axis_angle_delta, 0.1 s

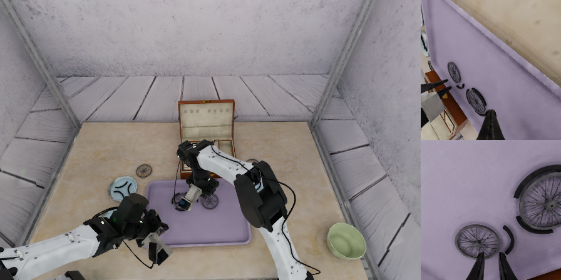R 333 -41 43, -3 -4 -100, 60 80 -5, 18. L 204 86 63, 33 -56 -76, -38 66 -65, 0. Camera -120 -51 869, 66 -2 -75, -1 -100 1

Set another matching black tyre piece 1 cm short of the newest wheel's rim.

right position: -1.3 -3.7 2.3; rotation: 0.09 -0.10 -0.99 16.1; gripper: 2.4
left position: 0.0 0.0 0.0
